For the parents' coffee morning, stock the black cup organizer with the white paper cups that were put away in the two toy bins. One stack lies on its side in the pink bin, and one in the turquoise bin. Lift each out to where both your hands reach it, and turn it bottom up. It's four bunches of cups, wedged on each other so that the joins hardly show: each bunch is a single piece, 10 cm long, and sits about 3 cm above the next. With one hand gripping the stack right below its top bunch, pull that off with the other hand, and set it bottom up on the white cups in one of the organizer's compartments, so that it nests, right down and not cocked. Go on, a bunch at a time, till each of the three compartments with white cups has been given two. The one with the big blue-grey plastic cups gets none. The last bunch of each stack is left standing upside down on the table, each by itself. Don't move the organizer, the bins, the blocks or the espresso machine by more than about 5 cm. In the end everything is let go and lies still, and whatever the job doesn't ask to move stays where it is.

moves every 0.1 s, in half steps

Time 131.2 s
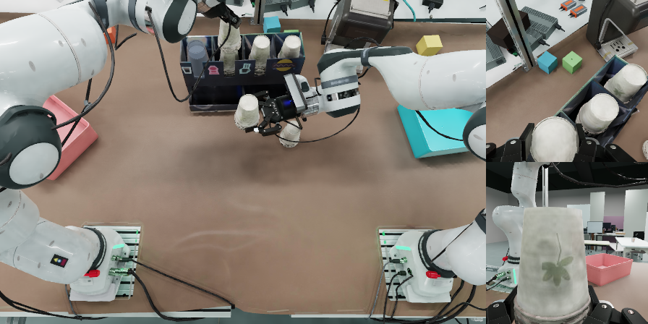C572 R500698346404500472472500596074e623613305 L494673417537583541574500432051e407600291

L490486486
L488486486
L488488486
L490492486
L492496488
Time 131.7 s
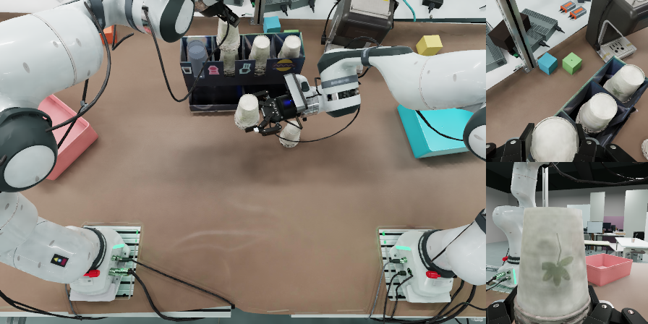C572 R500698346404500472472500596074e623612304 L493671416538583541573500432051e406599290

L496500492
L500502496
hold
L502502502
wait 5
L502500504
L502500504
L502500504
L502500504
L502500504
L502500504
L504500504
L506504504
L508508504
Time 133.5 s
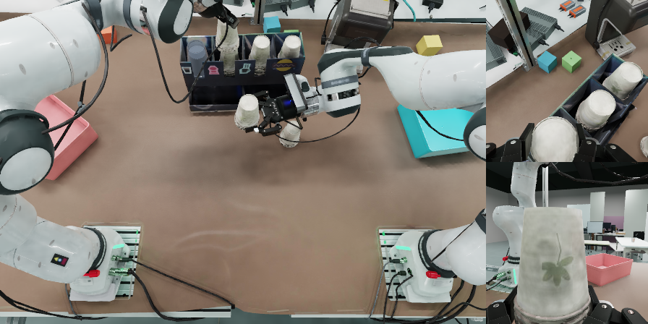C572 R500698346404500472472500596074e623612304 L493671415538583540573500432051e405598289

L506510502
L506508502
L506504502
L506500502
L506500502
L506500502
L506500502
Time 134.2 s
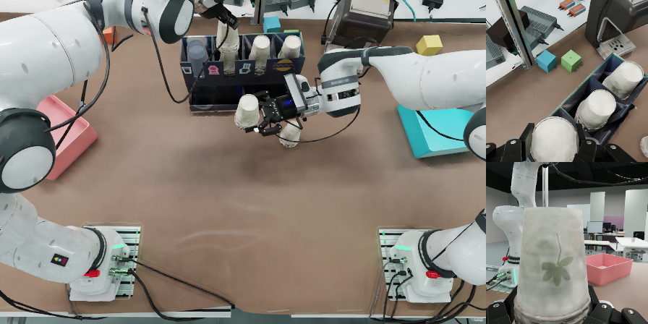C572 R500698346404500472472500596074e623612304 L493672415538584540573500432051e406599290

L504500502
hold
L502516502
L502532500
L500550500
L498566496
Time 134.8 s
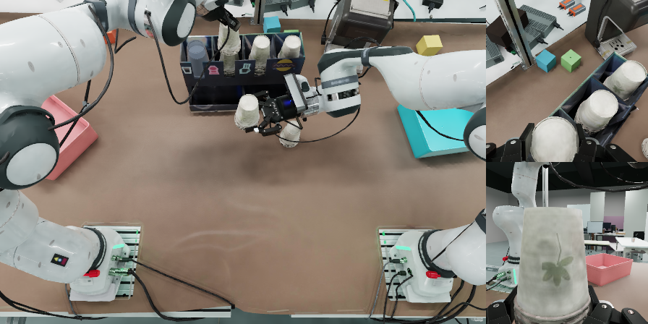C572 R500698346404500472472500596074e623612304 L494676416538583540573499432051e406600292

L494574494
L492576490
L492566490
L492554488
L492544488
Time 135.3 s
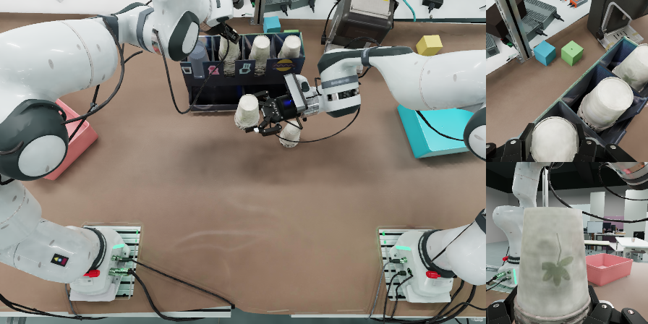C572 R500698346404500472472500596074e623612304 L494689416538583540573499432051e408602295

L492538488
L492526488
L492516488
L492510488
L492510488
L492508488
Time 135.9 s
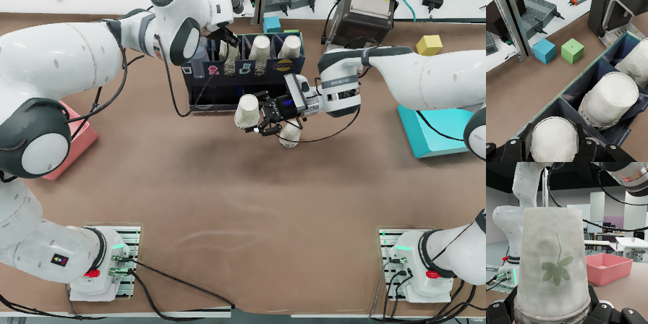C572 R500698346404500472472500596074e623612304 L494691416538583540573499432051e408603296

L492508488
L490508488
L490508488
L490508488
L490508488
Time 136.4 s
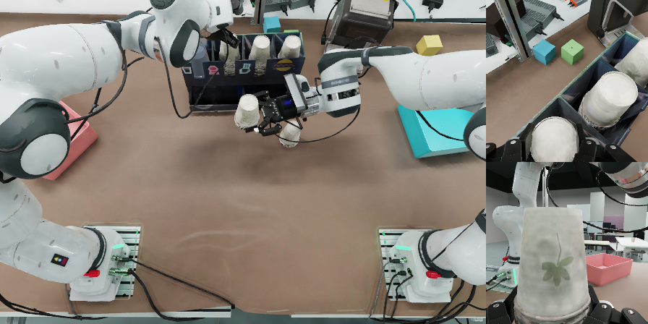C572 R500698346404500472472500596074e623612304 L494692416539583541573500432051e408603296

L492508490
L492508490
L492508490
L492508490
L492508490498500502515
L492508490498500502515
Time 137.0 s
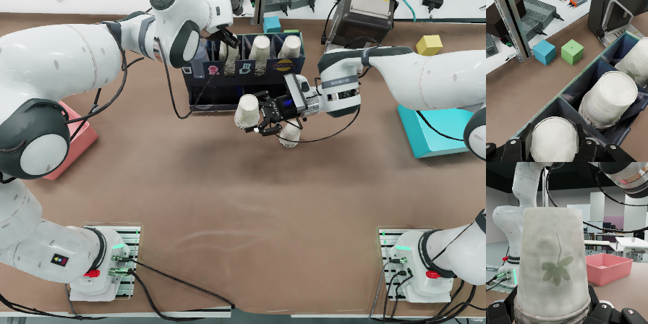C572 R500698346404500472472500596074e623612304 L494692416539582541573500432051e408603296

L492508490498500504515
L492506492498500502512
L496492500
L500482506
L500480506
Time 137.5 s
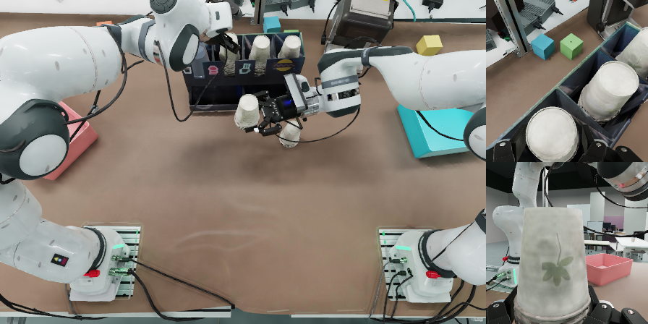C572 R500698346404500472472500596074e623612304 L493694414538583540573500432066e408602295

L500486506
L500492504
L500500504
L500504502
L500474502
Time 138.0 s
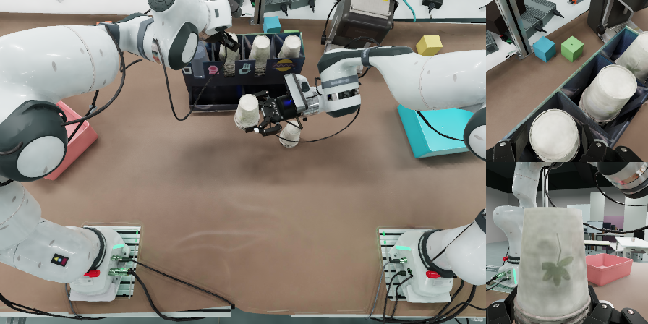C572 R500698346404500472472500596074e623612304 L493692414538583541573500432066e407602294

L500444502
L502404492
L502374482
L511374438490498508522
L521386396482498514522
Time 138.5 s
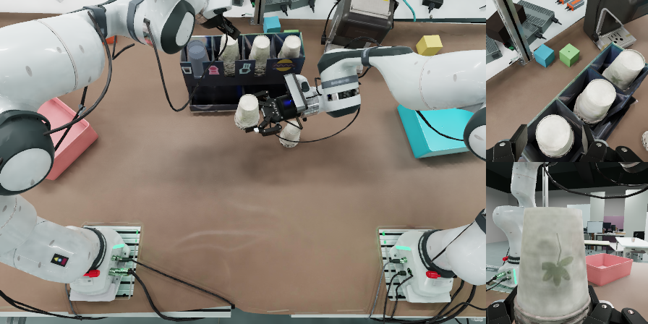C572 R500698346404500472472500596074e623612304 L493675410536585538572500431072e405598288

L534412358478496520522
L544432338478496522509
L546456331476496524500
L544470330476496524500
L540482334478496526500
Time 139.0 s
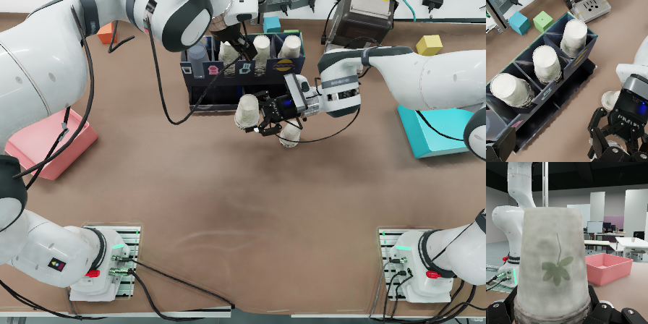C572 R500698346404500472472500596074e623612304 L500663377523595522572499430088e404593274

L540490336478496526500
L538512352480496524500
L535528368482496522500
L527558416488496514500
L519580454496496508500
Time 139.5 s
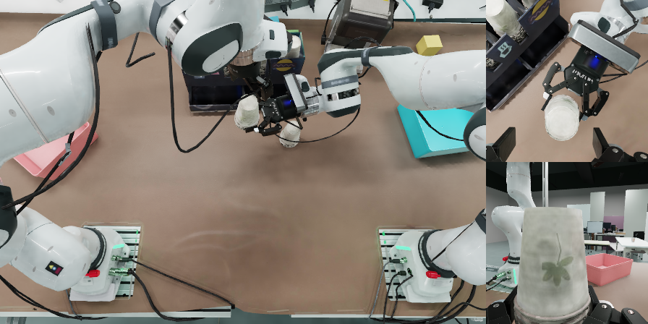C572 R500698346404500472472500596074e623612304 L506666349510599508572499431088e405592269

L510596486
L510604502
L512576506
L514546506
L514520508
